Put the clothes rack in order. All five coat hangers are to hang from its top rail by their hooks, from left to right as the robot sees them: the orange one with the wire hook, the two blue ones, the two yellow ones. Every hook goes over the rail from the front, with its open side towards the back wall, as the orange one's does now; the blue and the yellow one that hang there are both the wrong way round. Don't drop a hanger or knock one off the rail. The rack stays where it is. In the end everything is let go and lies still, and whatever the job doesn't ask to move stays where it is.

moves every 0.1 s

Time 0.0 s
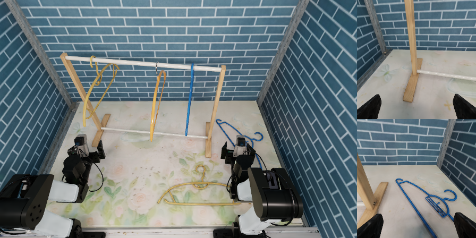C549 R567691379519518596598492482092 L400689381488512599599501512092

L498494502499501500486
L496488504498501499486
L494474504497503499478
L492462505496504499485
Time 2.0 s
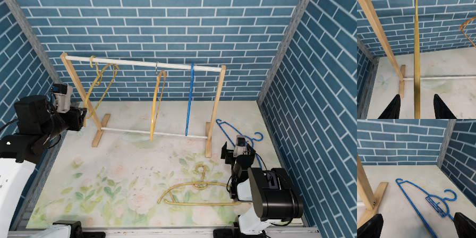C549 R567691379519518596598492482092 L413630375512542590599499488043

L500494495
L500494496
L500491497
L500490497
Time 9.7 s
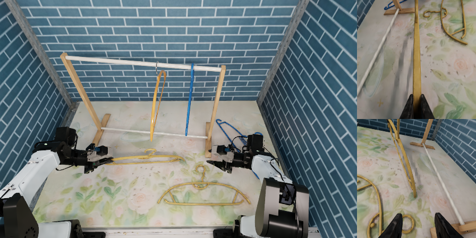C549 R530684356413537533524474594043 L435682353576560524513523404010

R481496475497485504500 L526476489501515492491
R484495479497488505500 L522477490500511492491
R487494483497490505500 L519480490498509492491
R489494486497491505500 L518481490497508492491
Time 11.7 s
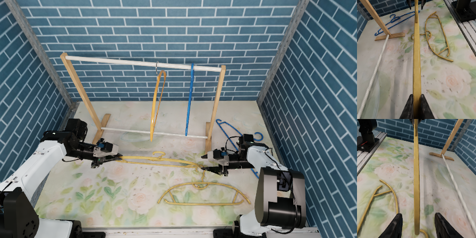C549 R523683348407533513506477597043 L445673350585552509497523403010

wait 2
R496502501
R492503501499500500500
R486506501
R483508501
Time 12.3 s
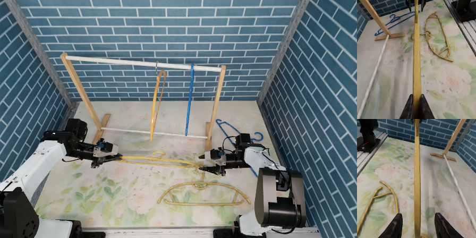C549 R520684348406533511504478598043 L445673350585552509497523403010

R482507502
R482505506
R485504509501504499500
R487505510502504498500
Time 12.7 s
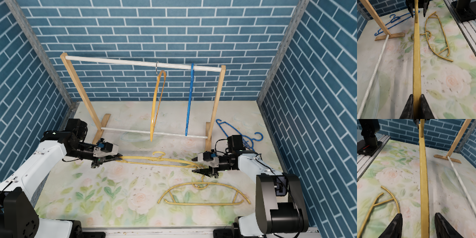C549 R513686347406532509502481598043 L445673350585552509497523403010

R494503510502504498484
R499502508503504498484
R502501507503504498492
R502502504502504497500
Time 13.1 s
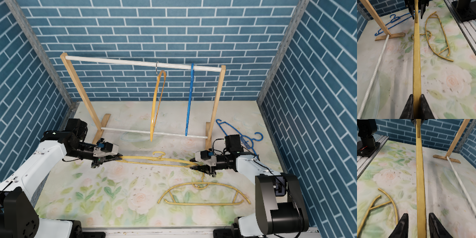C549 R512686348406532509504481598027 L445673351585552509497523403010

R502503503502503497500
R502503502502503497500
R502502502502502498473
R502501501502501498473
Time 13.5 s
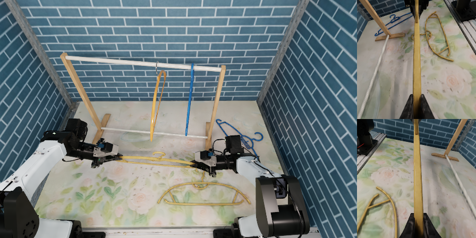C549 R512687349406533512505480598010 L446673351585552509496523403010

R501500501501501499490
R501500501501501499491
R501501501501501499491
R501501501500500500491
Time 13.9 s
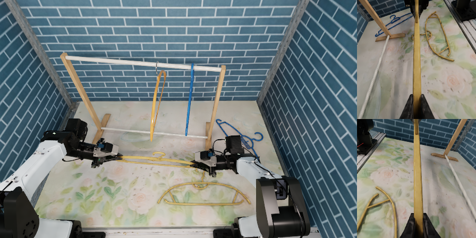C549 R512687349407533512506479598010 L446673351585552509496524403010

L499500500499499501533
L499500500499499500533
L495498499499499501525
L491495498
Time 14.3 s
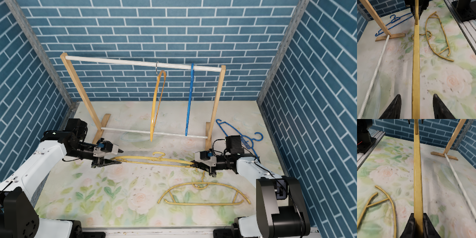C549 R512687349407535513506479598010 L445673351585552509496523403041

L482489496
L473485495499499501500
R497502498499503499491 L472483493498496501500
R496504497498506497491 L477483490496493501500
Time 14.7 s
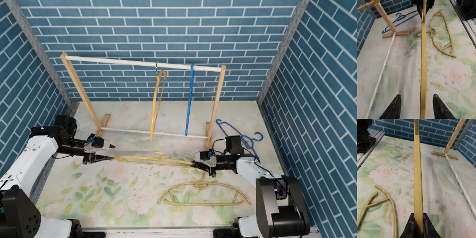C549 R512688348407535513507480598010 L438668353584553515501525403041

R493508496496512493491 L489483490494489501500
R491508498496517490491 L497481493495485501500
R490509500495522489491 L505476498495482501500
R491509504495526490491 L509476503495479501500
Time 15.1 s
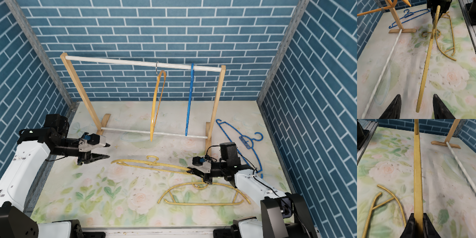C549 R508692343413545521515484598010 L437661351580554524514521403041

R492508505495530491491 L514478508493478500500
R494505506496532492491 L515478512493476500500
R497500505498534494491 L516476516494474499500
R500497505499535495491 L517472519495472499500
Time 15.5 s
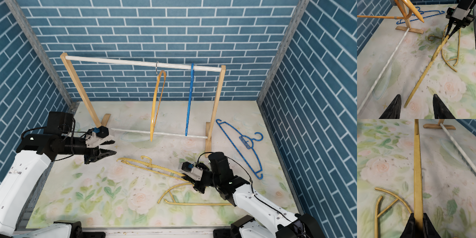C549 R504695340423555533531487594010 L443656352576557532529514405041

R505493501500536497491 L519468521498471498500
R509491498500537499491 L520465523499469498500
R514490493499537501491 L520465523500468497500
R519489490499537502491 L519464524501467496500
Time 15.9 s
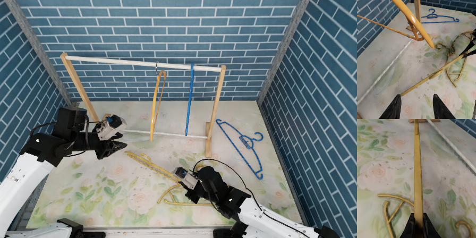C549 R501693332436558551554486583010 L453647354566560546551509414041

R524486486499537504491 L519467526501466496500
R527482484500537505491 L519470527501465496500
R530473485502535509491 L518473527502465496500
R530464487504533512491 L516473525503465495500
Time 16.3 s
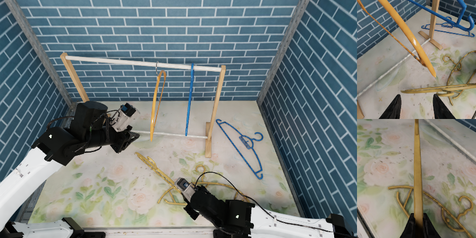C549 R504690321447560560569488572010 L464640358553560559571506430041

R528467498505529512491 L506478521504472496500
R529465500506526514491 L505479519503472496500
R530464499507525516491 L507481517503471496500
R529460495508521519491 L512480517503469496500
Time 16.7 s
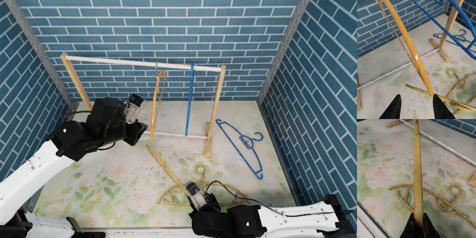C549 R509683315452555568579494561010 L470634362541558570585504448041

R530458498508520522491 L514483515503469496500
R534465509506523521491 L506487516503467496500
R535470514505524519491 L501490515503467496500
R533473520504527516491 L496494513503469497500
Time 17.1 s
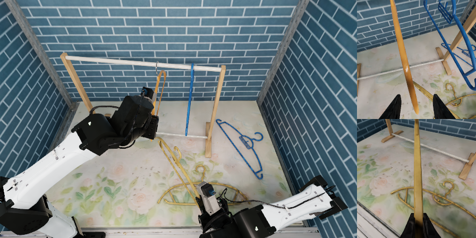C549 R515676312454549574586504551010 L477631365527557578595500467041

R531473522503528513491 L493496512503472498500
R524467526503529509491 L489498509503479500500
R519461528502529506491 L487498506503486501500
R510455530503525504491 L487497503503491502500
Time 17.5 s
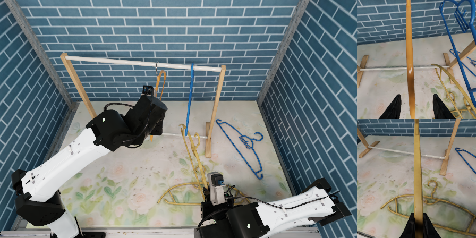C549 R522668320477549584597511520010 L478631367512557581599497487041

R503454529503520501491 L490495502503494502500
R499460524503514498491 L492494502504496502500
R494461524503509497491 L494495503504497502500
R492462526503507496491 L496497502503498502500
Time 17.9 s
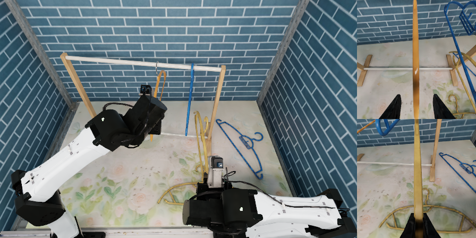C549 R523658326492551586599510504010 L476630368509556583599498490041

R493459529504507496491 L498499501
R494467521504504498491
R494468522505503498491
R496468525505503497491
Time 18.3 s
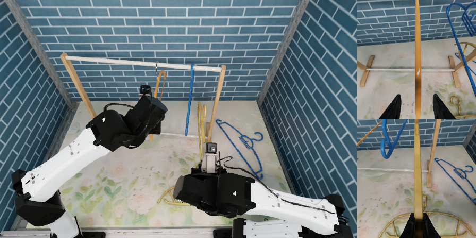C549 R520650334501552585600504496010 L475630368507555583600500492041

R497458532505506499491
R496465524506504500491 L500498500
R495466525505503499491 L500498500
R498469526505503498491 L500498500
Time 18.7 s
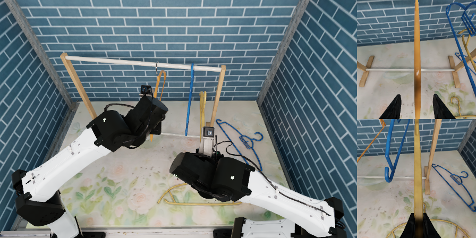C549 R519641342506552585600502492010 L476630368507554584600500491041

R499466529505504499491 L499498499
R499468526506503500491 L499498499
R498476517506501500491 L499498499
R499478515505501501491 L499498499
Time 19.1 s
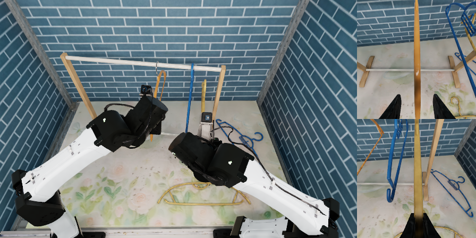C549 R519636349509551585599500490010 L476630368507554584600500491041

R500479514505502501491 L499498499
R500478516506503502491
R500479514506503502491
R501481512506503502491
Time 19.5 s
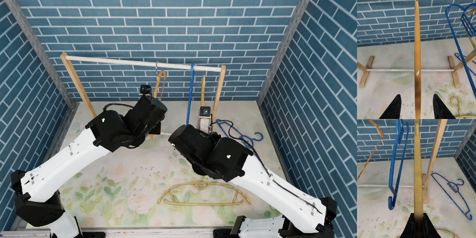C549 R518633352510551585599499490010 L475630368507554584600500491041

R501480512506503503491
R501481512506503503491
R501481512506503503491
R501482510506503503491
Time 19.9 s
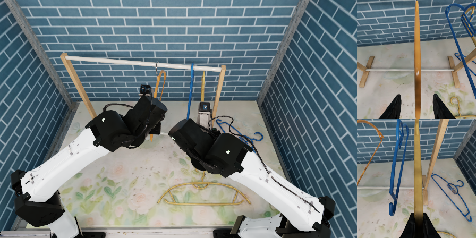C549 R518631354510551585599498489010 L475630368508554584600500491041

R501484508506503503491
R502485506506503503491
R502486505506503503491
R502486505506503503491
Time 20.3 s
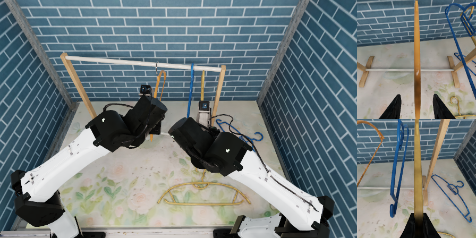C549 R518631355510551585599498489010 L476630368508554584600500491041

R503486505506503503491
R503487505505503502491
R503490504504503501491
R503494502503502500491
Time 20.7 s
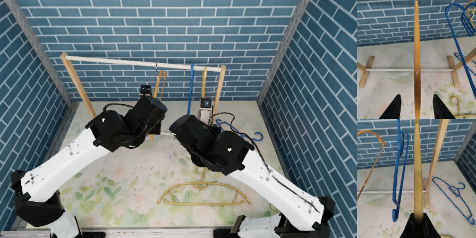C549 R518628356510548587599502488010 L476630368508554584600500491041

R502498501
hold
R501502500
R501502499
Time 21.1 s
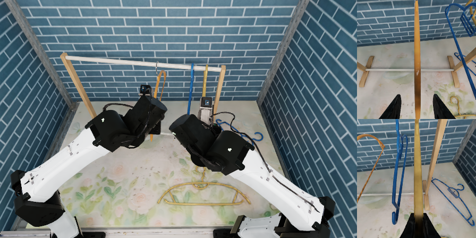C549 R518627356511547588599502487010 L475630368508554584600500491041

R501502499
R500502499
R500503499
R501503499
R501502499
R500501499
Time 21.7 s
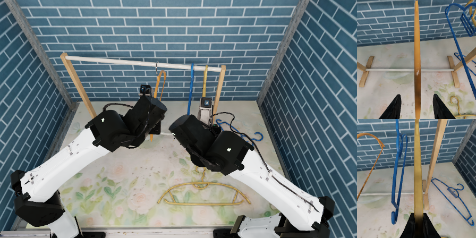C549 R518627356511547588599501487010 L475630368508554584600500491041

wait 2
R501498503500500501491 L501505506
R502496507501500502491 L501509512
R503494515 L504515520
R501492520502498503491 L504521528500499501500
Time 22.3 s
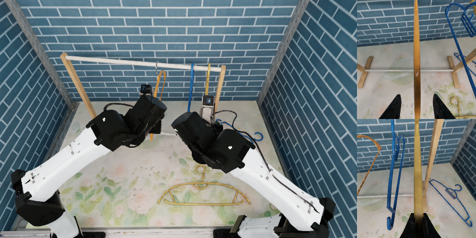C549 R521627359514546588599501484010 L475631370508554584600499491041

R498493524501497503491 L505521529
R494495525501496503491 L508522528
R492502525500495503491 L510521521499501501486
R490507525500495503491 L509519515499501502486
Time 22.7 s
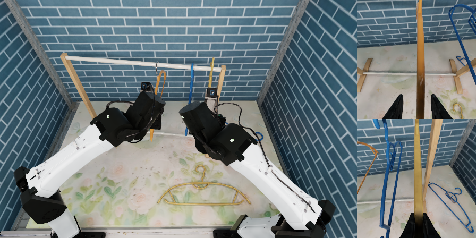C549 R523626366514546588599501483010 L475633376508554584600498492032

R489515521500495502491 L508515510499501502464
R488521518500495502491 L506514508499501502472
R488523514500495502491 L505515508499500502489
R490521511501496504491 L505515508
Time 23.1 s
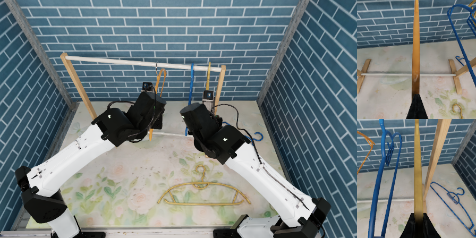C549 R523635370514548587599499484010 L476634376508554584600499491000

R491515507503497505491 L501511507
R492510505504497506491 L498504506
R494506502502497504491 L486497504
R495504501500497503491 L477493503
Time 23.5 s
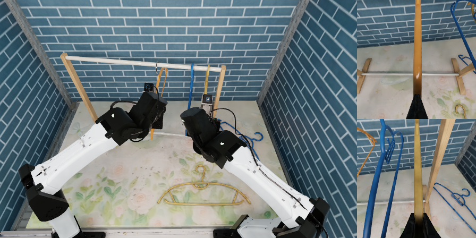C549 R522638372513545588599502485010 L475637379507555583600501492000

R495503500499497502533 L464493503
R495503499499497502533 L456488501
R495502499499497502524 L463483499503502497500
R495499496499497502500 L464481499504503496500
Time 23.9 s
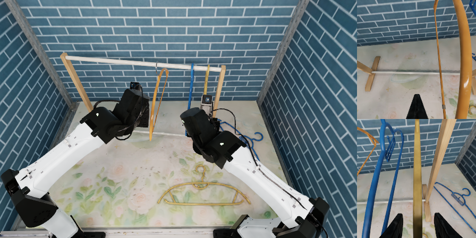C549 R522639372512546588599502486041 L462638381504557582600502494000

R495496492500498502500 L466485500504504497500
R496495490 L469490500502504498500
R495490482 L467489501503504498500
R494486474 L466488501503504497500
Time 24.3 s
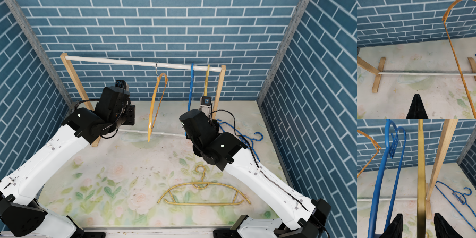C549 R520638369510547588599502488041 L450638383505557582600502493000

R496484474 L470489499503504498500
R490483476 L468487500504504497500
R484485478501503501500 L468487500504505498500
R482490482501503500500 L471489500503504498500
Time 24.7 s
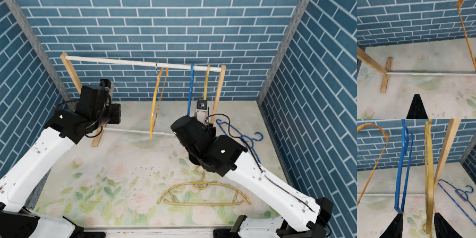C549 R514633361506546589600504491041 L437638384505557582600501493000

R480500492500505498500 L469488500503504498500
R481509500499506497500 L470489500504505498500
R482508503499506497500 L472490499503505498500
R489504502500505499500 L470489499504505498500
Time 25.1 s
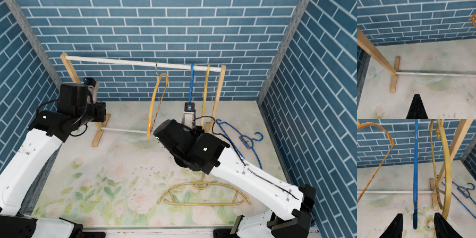C549 R507637360510548587599501489041 L425638386505557582600500494000

R497498500502504500500 L471487499504506498500
R502494499502503500500 L475488499504506499500
R501494499502502500500 L473488499504506499500
R500494499 L473489499504506499500
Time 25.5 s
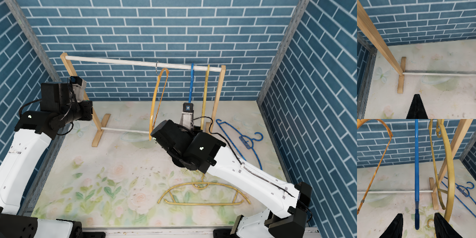C549 R507637361511548587599501487041 L415638387506557582600500493000

R500494499 L478489499504506499500
R500495499 L485491499504506499500
L492493499504506499500
L496495499504505499500
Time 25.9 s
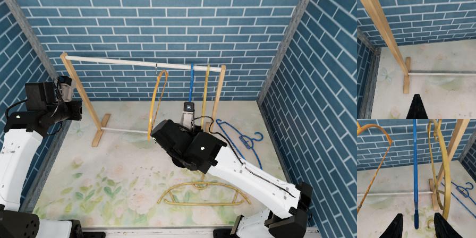C549 R507635360512546588599502486041 L405638388507557582600499492000

R499502501 L497498499504504499500
R499502501 L502496498504504499540
L504492498504503499540
L504485494505502500529
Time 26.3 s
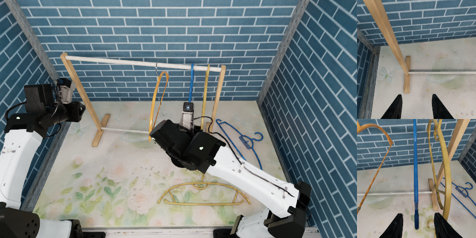C549 R507635360512546588599501486041 L404641388509558581600499490040

L503482491505502500500
L502478484505502500500
L502476479504502499500
L501476477504502499500
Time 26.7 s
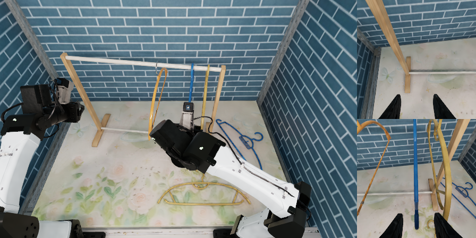C549 R507635360512546588599501486041 L404638386509556582599499490042

L502479480503501499500
L503480482503502499500
L503481484503502499500
L502481484503501499500
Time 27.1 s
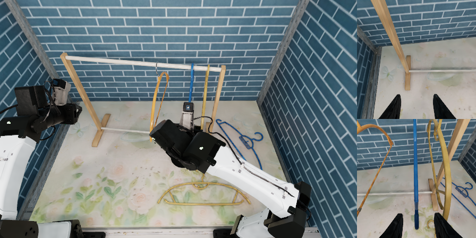C549 R507635360512546588599501486041 L403637383509556582599499490042

L502480484503501499500
L503479484503501500500
L502479484503501500500
L502481486503502500500
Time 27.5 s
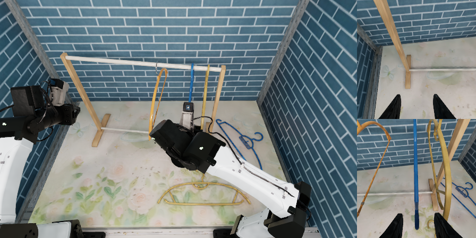C549 R507635360512546588599501486041 L403635381509556582599499490042

L502484488503501499500
L503486490503501499500
L504486491503502499500
L504486491503502499500
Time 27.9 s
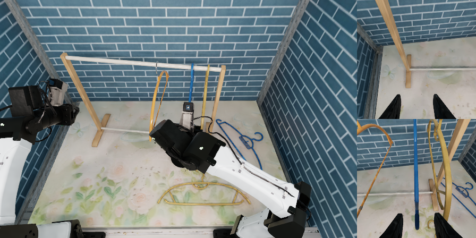C549 R507635360512546588599501486041 L403634380509557582599499490042

L504486492503501499500
L503487493503501499500
L502490495
L502497498
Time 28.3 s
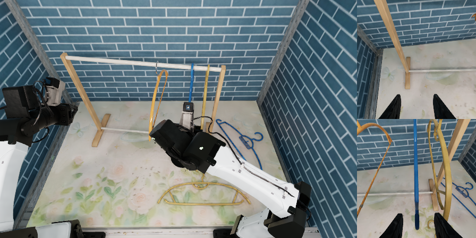C549 R507635360512546588599501486041 L404630377510554584599499488042

hold
L500503501
L500503501
L500503502
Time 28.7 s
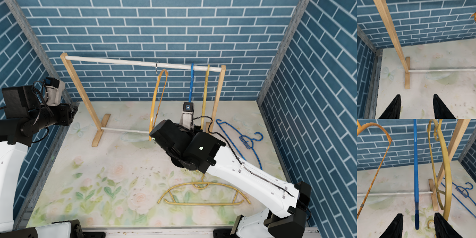C549 R507635360512546588599501486041 L404630377511554584599499488042

L500502502
L500502502
L499502502
L499502502
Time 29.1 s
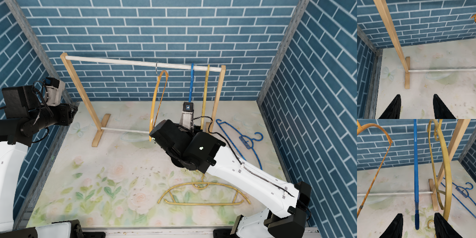C549 R507635360512546588599501486041 L404630377511554584599499488042

L500502502
L500502501
hold
hold
hold
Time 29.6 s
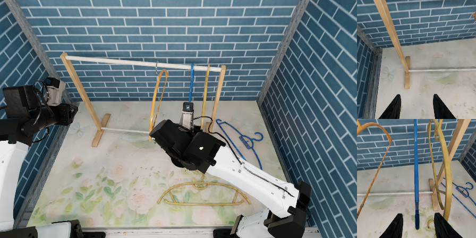C549 R507635360512546588599501486041 L404631377511554583599499488042

hold
hold
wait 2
R500503505
R501506511
